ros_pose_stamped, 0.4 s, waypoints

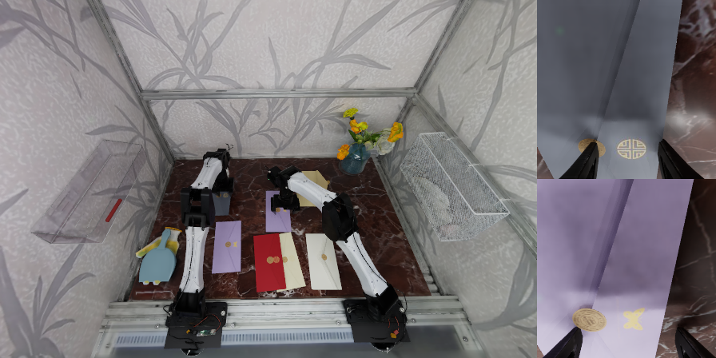R 395 -18 15, -4 1 -100, -1 -100 -1, 80. L 497 263 17, 0 1 -100, -1 -100 -1, 53. Camera -120 60 886, 63 -1 -78, -2 -100 0
right_pose: {position: {x: 0.3951, y: -0.0178, z: 0.0146}, orientation: {x: -1.000, y: 0.004, z: 0.018, w: 0.006}}
right_gripper: {position: 0.0799}
left_pose: {position: {x: 0.4972, y: 0.2626, z: 0.0169}, orientation: {x: -1.000, y: 0.004, z: -0.002, w: 0.006}}
left_gripper: {position: 0.0525}

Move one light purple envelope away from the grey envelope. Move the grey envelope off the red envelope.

right_pose: {position: {x: 0.3867, y: -0.0248, z: -0.0157}, orientation: {x: -0.999, y: 0.004, z: 0.043, w: -0.014}}
right_gripper: {position: 0.0733}
left_pose: {position: {x: 0.4932, y: 0.2673, z: -0.0051}, orientation: {x: -1.000, y: 0.004, z: 0.020, w: 0.007}}
left_gripper: {position: 0.0461}
